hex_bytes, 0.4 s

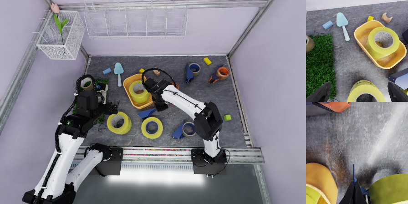R 17 771 277, -3 100 -2, 34 -1 -94, 3. L -245 626 263, 13 72 68, 99 -2 -17, 91. Camera 851, -3 93 38, 100 3 0

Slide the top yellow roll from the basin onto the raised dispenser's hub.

8138008E88017FD802FFF7D25BC78A7B588B89900A
